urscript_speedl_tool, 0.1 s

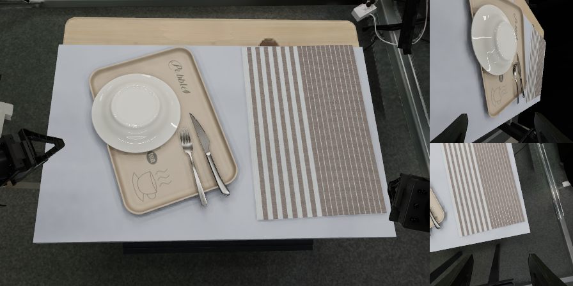R 327 547 122, 8 87 48, 99 0 -17, 62. L -282 695 226, 65 61 45, 64 -76 12, 75. Camera 852, 4 94 33, 100 -5 0

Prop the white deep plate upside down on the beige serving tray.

speedl(in_tool([0.000, 0.000, 0.000, 0.00, 0.00, 0.00]), a=5) # right
rq_move(82) # right
speedl(in_tool([-0.103, 0.046, -0.090, 0.41, 0.00, 0.18]), a=5) # left
rq_move(29) # left
